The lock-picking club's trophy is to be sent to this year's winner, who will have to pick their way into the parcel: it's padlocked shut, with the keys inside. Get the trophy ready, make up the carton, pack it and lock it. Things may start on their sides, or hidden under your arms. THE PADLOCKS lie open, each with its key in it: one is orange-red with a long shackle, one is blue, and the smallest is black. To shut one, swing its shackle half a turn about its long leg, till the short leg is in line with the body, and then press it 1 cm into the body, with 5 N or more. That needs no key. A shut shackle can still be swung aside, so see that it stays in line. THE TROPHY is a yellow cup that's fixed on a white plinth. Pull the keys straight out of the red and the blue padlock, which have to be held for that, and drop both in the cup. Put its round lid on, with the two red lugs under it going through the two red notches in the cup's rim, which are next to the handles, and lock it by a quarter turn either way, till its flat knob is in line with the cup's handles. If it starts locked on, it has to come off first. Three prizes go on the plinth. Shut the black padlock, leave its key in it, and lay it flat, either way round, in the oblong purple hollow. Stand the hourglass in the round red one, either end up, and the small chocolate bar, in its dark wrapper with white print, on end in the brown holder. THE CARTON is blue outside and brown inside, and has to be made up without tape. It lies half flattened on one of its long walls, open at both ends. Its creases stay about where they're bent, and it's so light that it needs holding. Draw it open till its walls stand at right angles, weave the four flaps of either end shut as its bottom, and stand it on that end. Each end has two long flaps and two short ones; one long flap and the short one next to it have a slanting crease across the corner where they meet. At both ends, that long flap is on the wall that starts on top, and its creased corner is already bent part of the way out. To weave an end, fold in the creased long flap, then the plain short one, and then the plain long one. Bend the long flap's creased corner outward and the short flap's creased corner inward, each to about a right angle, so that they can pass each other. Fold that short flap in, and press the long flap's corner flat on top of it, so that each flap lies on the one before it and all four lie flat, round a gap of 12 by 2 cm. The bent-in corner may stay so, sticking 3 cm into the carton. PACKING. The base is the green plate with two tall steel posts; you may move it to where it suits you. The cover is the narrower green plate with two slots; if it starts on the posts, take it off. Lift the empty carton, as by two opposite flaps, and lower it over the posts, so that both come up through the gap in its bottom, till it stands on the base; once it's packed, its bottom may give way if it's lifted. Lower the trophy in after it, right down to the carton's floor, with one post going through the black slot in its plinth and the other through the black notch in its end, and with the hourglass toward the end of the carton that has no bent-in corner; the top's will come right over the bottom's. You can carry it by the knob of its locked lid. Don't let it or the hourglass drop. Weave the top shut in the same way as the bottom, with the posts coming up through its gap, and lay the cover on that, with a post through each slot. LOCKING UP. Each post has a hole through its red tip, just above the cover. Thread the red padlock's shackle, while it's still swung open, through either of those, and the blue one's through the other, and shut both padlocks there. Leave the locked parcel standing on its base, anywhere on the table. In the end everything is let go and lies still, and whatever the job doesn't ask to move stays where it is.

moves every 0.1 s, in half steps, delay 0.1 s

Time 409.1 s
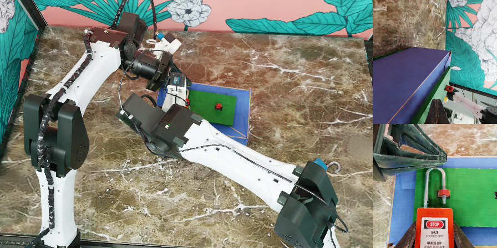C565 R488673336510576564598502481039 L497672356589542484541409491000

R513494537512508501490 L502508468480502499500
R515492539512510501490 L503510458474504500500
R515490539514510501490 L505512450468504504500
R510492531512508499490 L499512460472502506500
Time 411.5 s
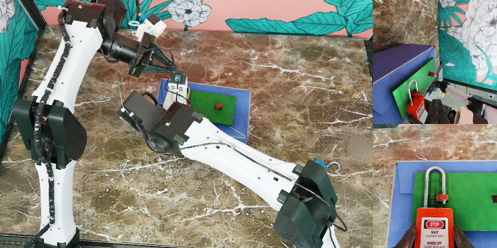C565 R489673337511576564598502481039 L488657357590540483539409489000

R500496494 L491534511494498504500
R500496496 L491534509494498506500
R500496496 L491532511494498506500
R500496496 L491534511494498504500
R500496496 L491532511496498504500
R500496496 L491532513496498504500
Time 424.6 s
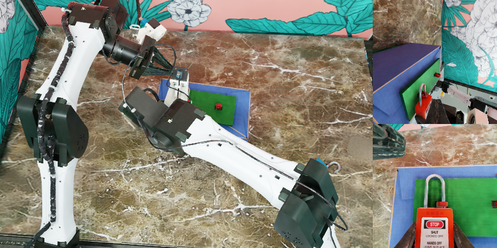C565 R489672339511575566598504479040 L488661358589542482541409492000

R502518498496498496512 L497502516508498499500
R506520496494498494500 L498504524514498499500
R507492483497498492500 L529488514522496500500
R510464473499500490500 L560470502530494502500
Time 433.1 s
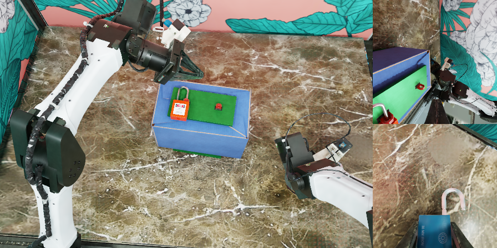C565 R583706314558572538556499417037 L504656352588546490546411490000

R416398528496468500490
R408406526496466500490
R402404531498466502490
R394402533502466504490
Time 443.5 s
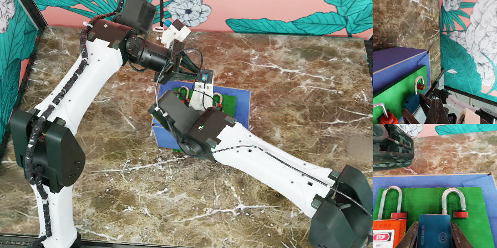C565 R504672340515570570598501478037 L504656352588546490546412490000

R494502502
R496502504
R496502504
R494502504
R496502504
R494502504
R494502504
R494502502
R494502502
R494502504
R494502504
R494500504
R490496505
R488490507500498502490
R489490509
R489488509
R494496506
R496502502
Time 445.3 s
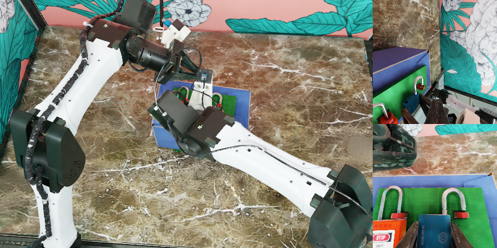C565 R503672340515570570598500479037 L504656352588546490546412490000

R498502502
R496502502
R496500504
R494498504
R494498504
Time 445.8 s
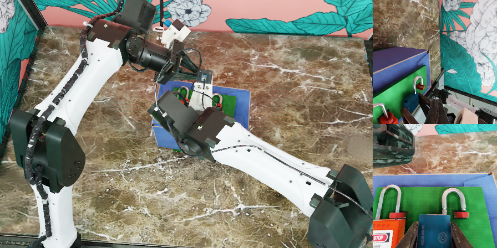C565 R504672340515570570598500479037 L504656352588546490546412490000

R494498502
R496498504
R496498502
R496498502
R496498500
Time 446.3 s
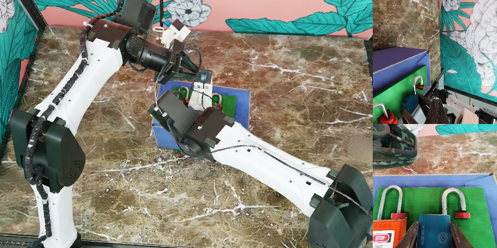C565 R503672340515570570598500479037 L504656352588546490546412490000

R496498500
R496498502
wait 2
R496498500
R496498500
hold
R504486494502504502490
R511472487506506504490
R513474489506506502490
R513474491506506502490
R506488494502502500490
R500502496498500498490
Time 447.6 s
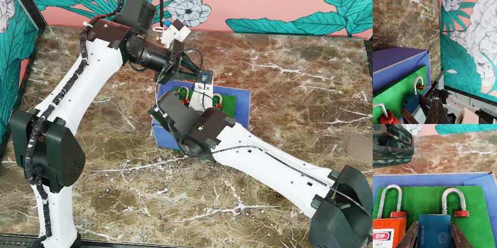C565 R503672339515570570598501478037 L504656352588546490546412490000

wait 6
R500500496
R500502494498498496490
R500502494
R500502494
R500500496500500498490
R500500500
hold
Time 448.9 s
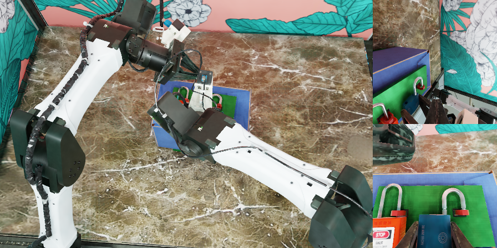C565 R503672339515570570598501479037 L504656352588546490546412490000

hold
R502498506
R502498506
R504498506
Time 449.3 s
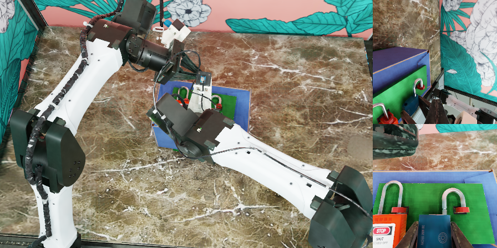C565 R503673338515570570598500479037 L504656352588546490546412490000

R502498506
R500498504
hold
hold
R500498504
R500498504
R500498504
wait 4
R500486502504500506490
R498474502507500510490
R498474502507500510490
R498476502507500510490
R500488502504500506490
R500500500500500502490
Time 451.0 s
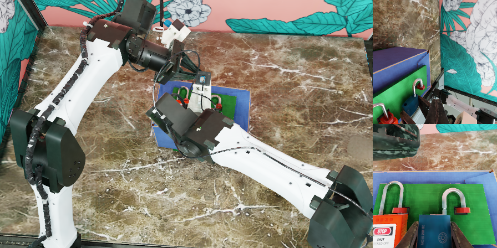C565 R503672338515570570598500479037 L504656352588546490546412490000

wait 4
R505492490
R509482479500502504490
R506482476
R506482476
R506482478
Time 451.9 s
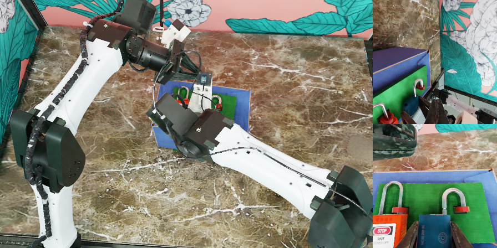C565 R503672338515570569598501478037 L504656352588546490546412490000

R509484483
R505492492500498500490
R502500498
hold
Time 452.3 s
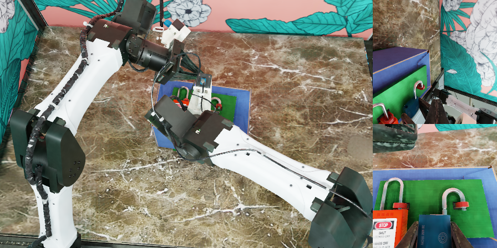C565 R503672337515571569598501478037 L504656352588546490546412490000

hold
R502500496
hold
R502498496
R502496496
R502496496
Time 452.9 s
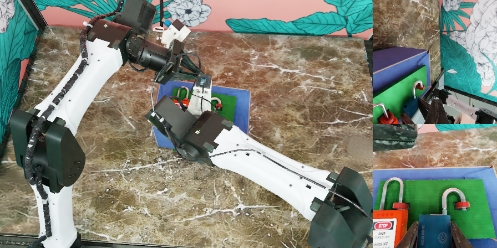C565 R502673337515571569598501478037 L504656352588546490546412490000

R502496496
R504496496
R504496496
R504496496
R504496496
R504496496
R504496496
R502494498
R502494498
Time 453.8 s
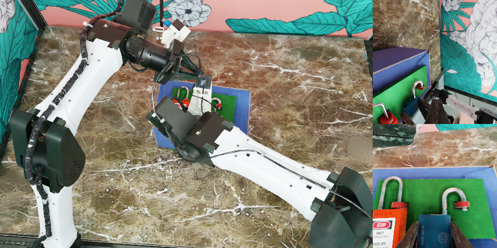C565 R503673337514571569598501479037 L504656352588546490546412490000

R502494498
R502496498
R502496498
R502470496502498502490
R503446492504496504490
R514438495504498504490
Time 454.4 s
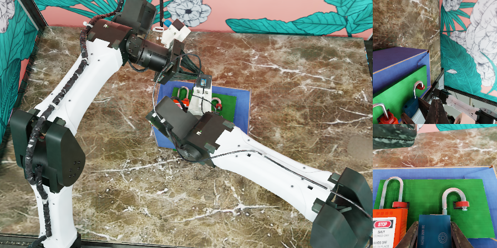C565 R503672336514571569598502479037 L504656352588546490546412490000

R526436500502502504490
R534460500500504500490
R538482497498502498490
R532486502502500502490
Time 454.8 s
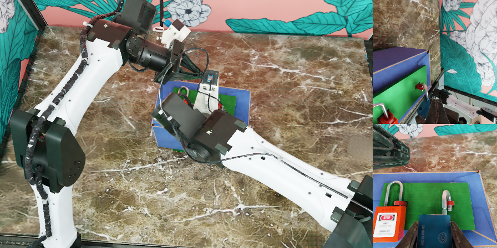C565 R506666335513571570598502479037 L504656352588546490546412490000

R528486506506500506490
R525492508507500508490
R523498510509502509490
R523506510509502507490
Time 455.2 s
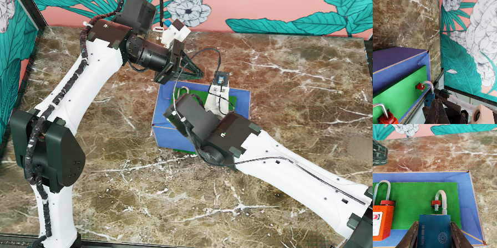C565 R511666334513571570598502480037 L504656352588546490546412490000

R523514510506502506490
R517516511504502502490
R513518511
R509512511
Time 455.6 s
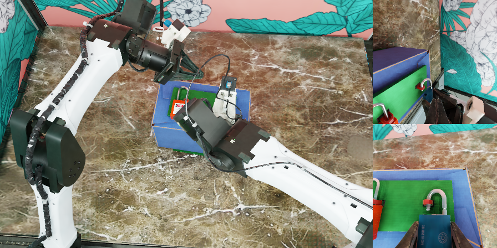C565 R514670333511570570598504480037 L504656352588546490546412490000

R507504510
R502508506500502498490
R498516500496502494490
R500516500496502494490
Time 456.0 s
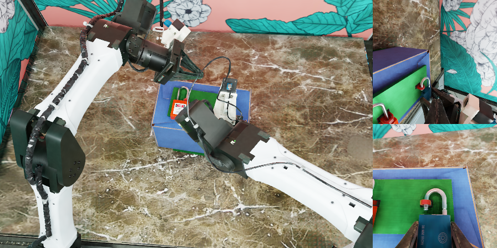C565 R515671333511570570598504480037 L504656352588546490546412490000

R500516502496502494490
R502514502496502494490
R500516502496502494490
R500516502496502494490
R500516502496502494490
R500516502496502494490
R500516502496502494490
R500512502498502494490
R500506502
hold
